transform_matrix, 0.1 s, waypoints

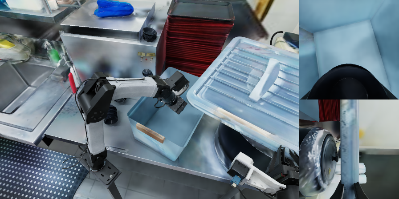R 226 -266 424, 93 37 -1, 1 0 100, 15. L 424 98 128, 53 -6 -85, -14 -99 -2, 77. Camera -94 -139 784, 53 41 -74, 61 -79 0
right matrix: -0.366 0.008 0.931 0.226 0.931 0.001 0.366 -0.266 0.002 1.000 -0.008 0.424; gripper: 0.015
left matrix: 0.838 -0.145 0.527 0.424 -0.132 -0.989 -0.062 0.098 0.530 -0.017 -0.848 0.128; gripper: 0.077

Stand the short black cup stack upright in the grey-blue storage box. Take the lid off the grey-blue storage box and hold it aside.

right matrix: -0.355 0.004 0.935 0.226 0.935 0.003 0.355 -0.266 -0.002 1.000 -0.005 0.424; gripper: 0.000
left matrix: 0.818 -0.220 0.531 0.446 -0.186 -0.975 -0.117 0.063 0.544 -0.003 -0.839 0.069; gripper: 0.036
